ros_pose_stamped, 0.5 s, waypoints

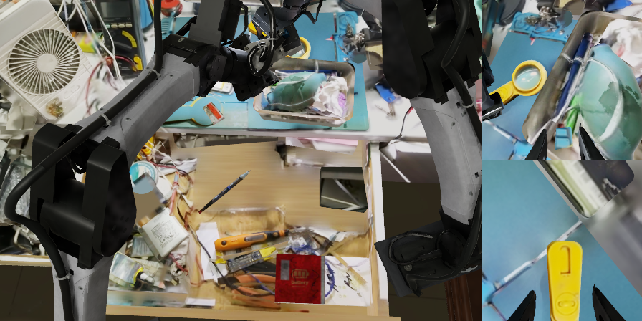R 535 -169 30, 33 21 -92, 53 -85 0, 53. L 406 -124 65, 15 -64 -75, -98 -2 -19, 29. Camera -3 5 700, 37 -3 -93, -30 -95 -9
right_pose: {position: {x: 0.5350, y: -0.1686, z: 0.0295}, orientation: {x: -0.942, y: -0.271, z: -0.192, w: 0.057}}
right_gripper: {position: 0.0530}
left_pose: {position: {x: 0.4058, y: -0.1242, z: 0.0653}, orientation: {x: 0.644, y: -0.678, z: 0.306, w: 0.177}}
left_gripper: {position: 0.0290}

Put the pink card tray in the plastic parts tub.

right_pose: {position: {x: 0.5276, y: -0.1799, z: 0.0632}, orientation: {x: -0.945, y: -0.200, z: -0.251, w: 0.059}}
right_gripper: {position: 0.0385}
left_pose: {position: {x: 0.4034, y: -0.1076, z: 0.1087}, orientation: {x: 0.703, y: -0.613, z: 0.323, w: 0.161}}
